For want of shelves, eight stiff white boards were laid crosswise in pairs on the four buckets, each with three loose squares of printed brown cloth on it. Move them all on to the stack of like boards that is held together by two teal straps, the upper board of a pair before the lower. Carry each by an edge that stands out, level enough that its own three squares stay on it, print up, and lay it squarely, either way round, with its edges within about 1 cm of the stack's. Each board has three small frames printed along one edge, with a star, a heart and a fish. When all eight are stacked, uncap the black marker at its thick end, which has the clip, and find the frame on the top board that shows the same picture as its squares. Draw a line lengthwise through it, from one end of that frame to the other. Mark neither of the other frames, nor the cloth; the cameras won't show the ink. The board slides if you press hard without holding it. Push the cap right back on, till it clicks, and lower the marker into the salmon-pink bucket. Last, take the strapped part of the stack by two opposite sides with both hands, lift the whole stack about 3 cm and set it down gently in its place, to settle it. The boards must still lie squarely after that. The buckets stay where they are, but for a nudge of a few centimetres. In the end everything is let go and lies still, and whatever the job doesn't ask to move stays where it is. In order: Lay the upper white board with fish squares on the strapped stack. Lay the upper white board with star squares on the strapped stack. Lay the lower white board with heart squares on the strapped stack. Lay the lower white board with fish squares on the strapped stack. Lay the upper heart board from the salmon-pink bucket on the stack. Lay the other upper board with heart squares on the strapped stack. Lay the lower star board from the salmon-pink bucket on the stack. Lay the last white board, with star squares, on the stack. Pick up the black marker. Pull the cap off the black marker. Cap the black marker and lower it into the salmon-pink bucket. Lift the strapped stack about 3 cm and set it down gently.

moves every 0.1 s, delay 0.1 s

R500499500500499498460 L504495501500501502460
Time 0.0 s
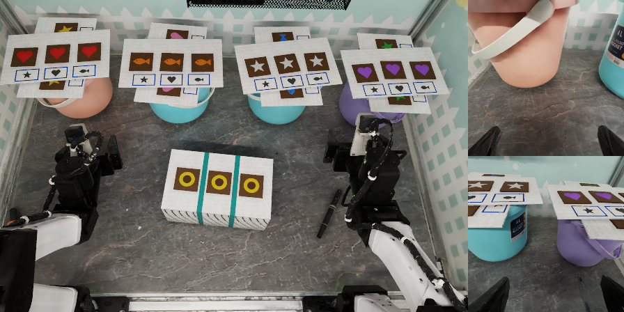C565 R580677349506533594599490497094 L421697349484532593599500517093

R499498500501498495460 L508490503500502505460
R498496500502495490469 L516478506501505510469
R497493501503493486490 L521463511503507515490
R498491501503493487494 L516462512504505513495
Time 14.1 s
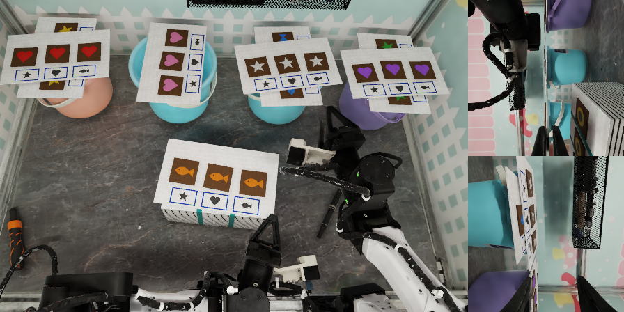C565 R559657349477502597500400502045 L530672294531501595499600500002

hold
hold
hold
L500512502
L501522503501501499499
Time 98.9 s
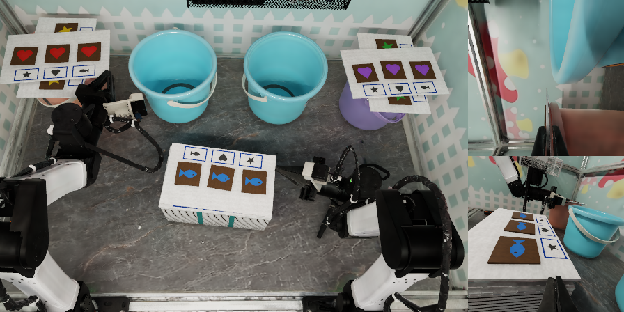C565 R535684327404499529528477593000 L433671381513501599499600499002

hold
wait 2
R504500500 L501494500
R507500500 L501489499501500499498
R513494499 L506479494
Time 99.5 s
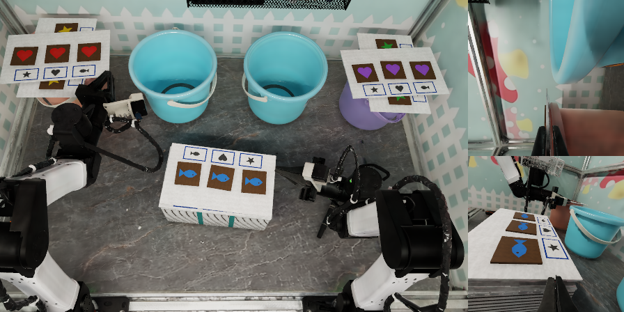C565 R535684327404499528527477593000 L433670381513501599499600499002

R517488499500500499500 L512470490502500499498
R518482502502502499500 L520466484
R515481505503503498500 L525469480501500499498
R510487507502503498500 L521482482
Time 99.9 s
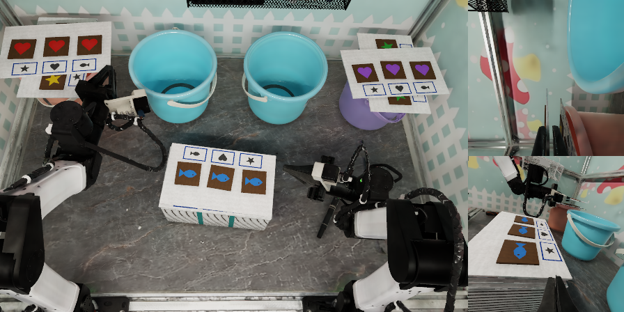C565 R539679326404499528528474592000 L436662378514497599499600503002

R511491513504506497500 L523491482497499499498
R513494517506509496500 L525497481497499499498
R514496519508511495500 L528499481496499499498
R516497522510513495500 L531499480497500499498
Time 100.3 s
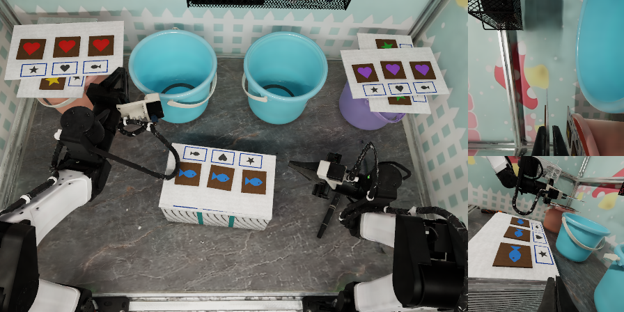C565 R541675327405499532530467589000 L448655371516496599500600504002

R516497523511514494500 L530498481498500499498
R518496525511515494500 L531501480498500499498
R518494524512515493500 L532502480498500499498
R519493524513515493500 L532501479499500499498
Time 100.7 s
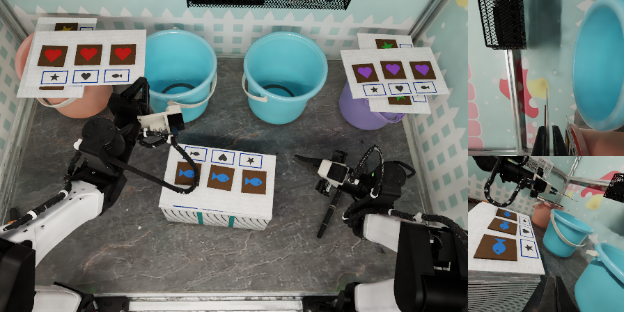C565 R545674331409500541537456582000 L461654364520497598500600503002

R519494524512516492500 L531500478499500499498
R515496520509512494500 L518499486
R516495520509512494500 L517498486
R518495521509513493500 L520499483499499499498
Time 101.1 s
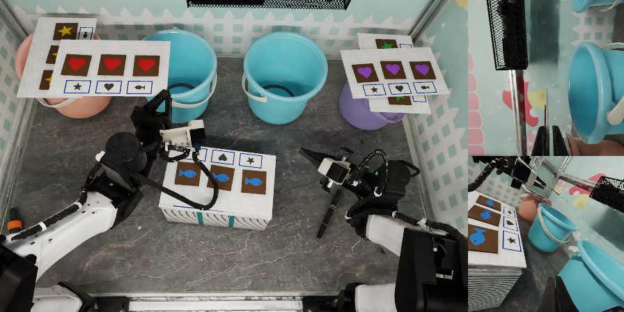C565 R548673335414500551542446572000 L472655357524497597501600503002

R520494522510515492500 L527500478
R516494519508512494500 L521500483
R517494519509512493500 L518499484499499500498
R519494520509512492500 L519500482499499500498
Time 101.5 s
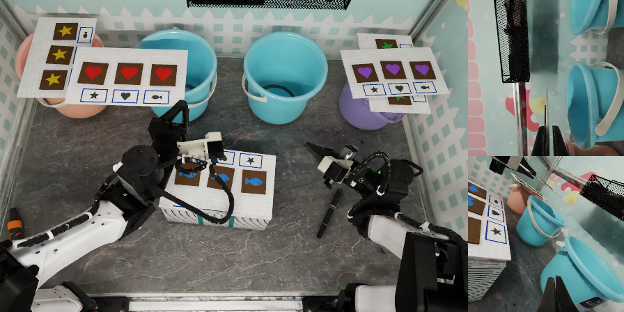C565 R551672338418500558545438564000 L482654351526497596501600502002

R521493521510514491500 L525500477499500499498
R517493518508511493500 L521500481
R517493517508512492500 L518500482
R519493518508513491500 L518500481499499500498
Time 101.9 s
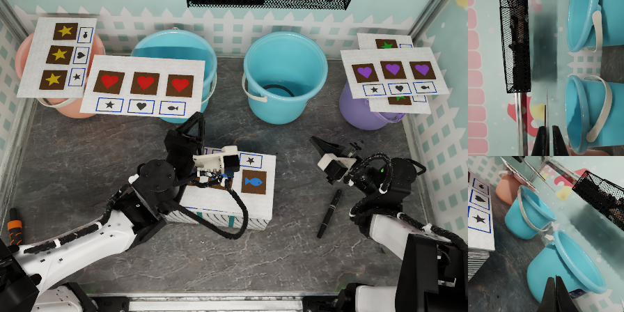C565 R554671341424500565546430554000 L491654343529498596501600502002

R522492520509514490500 L524499476
R519493517507512492500 L519499481
R519494517507512492500 L517499482499499500498
R520494517507513491500 L519499481499499500498
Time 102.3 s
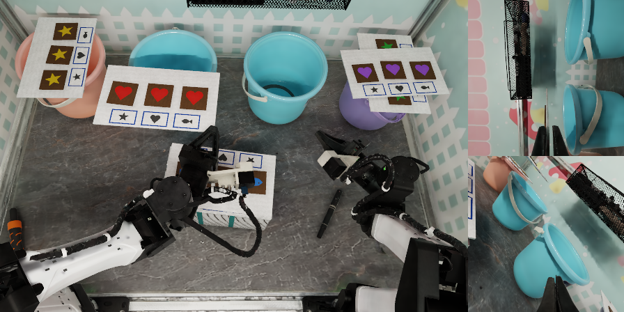C565 R558669344430501572545423545000 L499655335531498595501600502002

R523492519509514489500 L525499476499500499498
R520492516507512491500 L522498482
R520492516507512490500 L521499484
R521492516507513490500 L522502482499499500498
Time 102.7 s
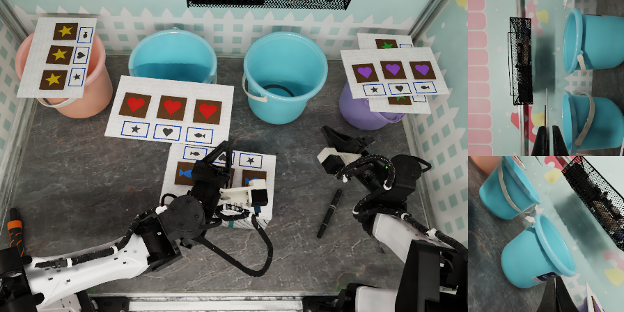C565 R561669347437501578542417536000 L505654327534498594502600501002

R524490518508514488500 L527504476499500500498
R526490518508515487500 L531506470
R526490518508515486500 L528507472500500498498
R526490517508515486500 L526508473500500498498
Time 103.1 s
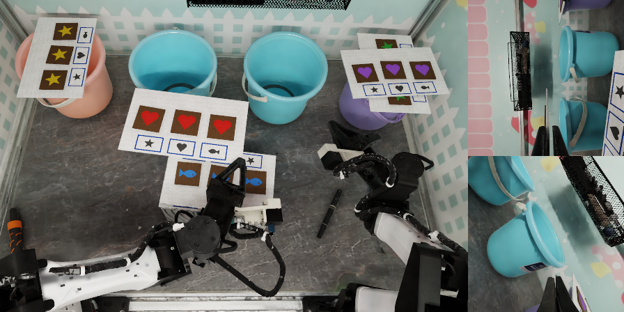C565 R565668350444502583538412528000 L513656319537500593500600500002

R526490517508515486500 L524510473
R527490516507516486500 L524510473500500497498
R527489516507516486500 L524511473500500497498
R522490513505512489500 L516506483500499497498
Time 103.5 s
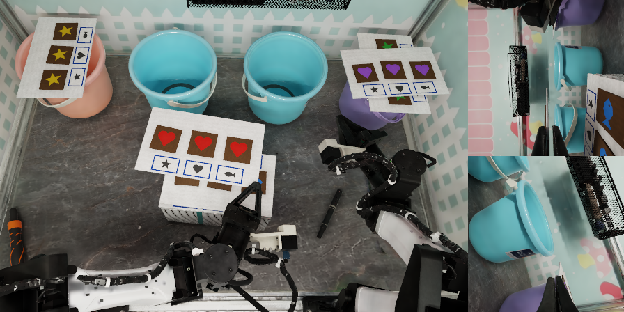C565 R571666354455502589528406517000 L522662307540501592499600500002

R523490513505512489500 L514505486500498497498
R523490512505512488500 L513504487500498497498
R523490512505513488500 L515505486
R521490511505512489500 L515507485500500498498
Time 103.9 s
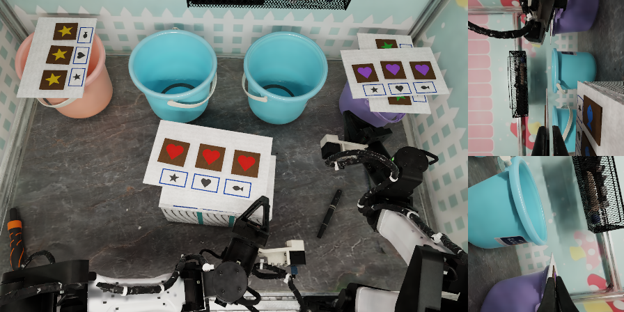C565 R575666356463503593520403511000 L526665301540500592499600500002

R521489511504512489500 L511505490
R521488511504511490500 L509503494500499499498
R520487510504510490500 L508502495
R519488509504510491500 L509502495
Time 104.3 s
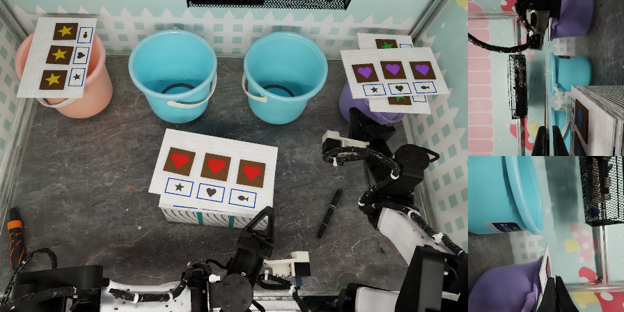C565 R578665358471503596512401507000 L528667297541500591499600500002

R517490508503509492500 L509503496
R517489508503509492500 L508503498
R518489509503509491500 L507501500
R515489508503507493500 L506500500
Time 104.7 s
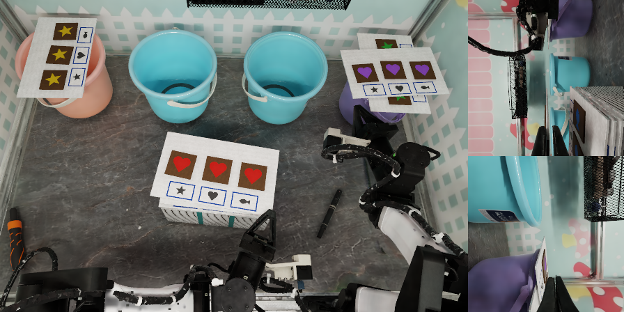C565 R581664359477504597506400505000 L529668296541500591499600500002

R512490506503506495500 L506500500
R510491505502505497500 L505501500
R510492505502504498500 L503502500
R509492504502504498500
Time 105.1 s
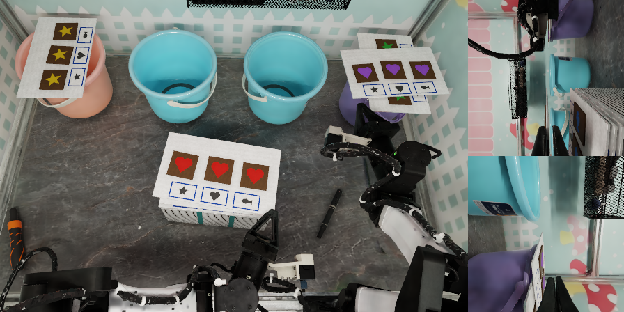C565 R582664360479503598502400504000 L530668296540500592500600500002

R508492504502503498500
R507493504502503498500
R505496503
R503499502
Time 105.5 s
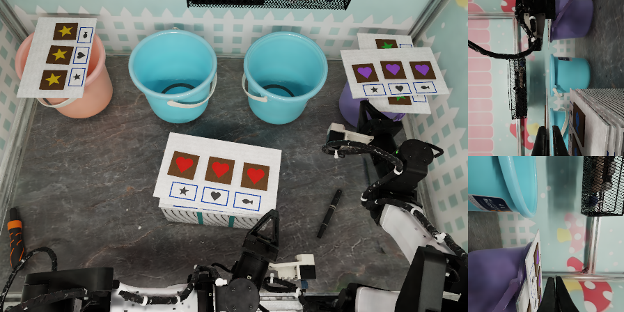C565 R584662361481502598501400502000 L530668296540500592500600500002

hold
hold
hold
hold
R500502500
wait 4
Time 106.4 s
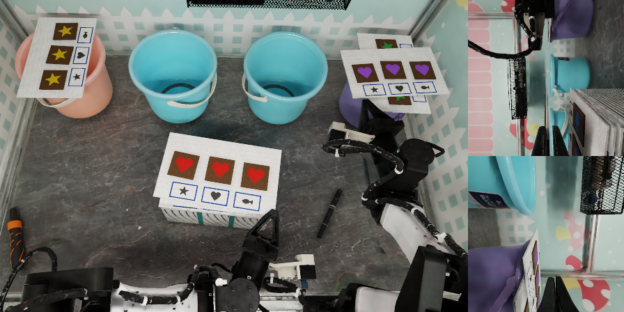C565 R585661361483501598500400502000 L530668296540500592500600500002

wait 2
L500511499500501500498
L500520499
L499523499
L497524499
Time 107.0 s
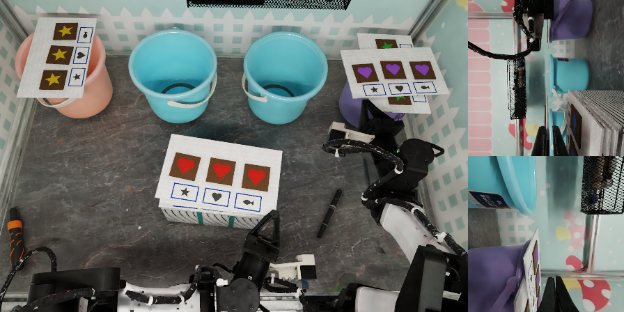C565 R585661361483502598500400502000 L531670296540500592500600500002

L496521499500502500498
L496518499
L496517499
L497515499
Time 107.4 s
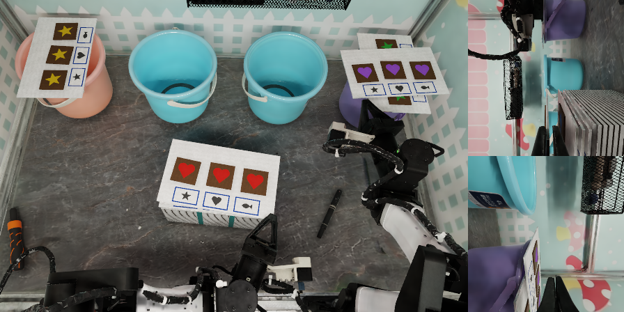C565 R585661361483502598500400502000 L531676296540500591500600500002

L497513499
L497513499
L497514499
L497514499
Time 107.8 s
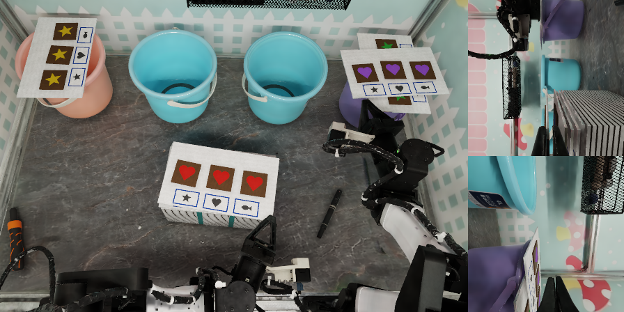C565 R585661361483502598500400502000 L531679296541499591501600500002

L497512499
L497509499
L497506499
L497506499
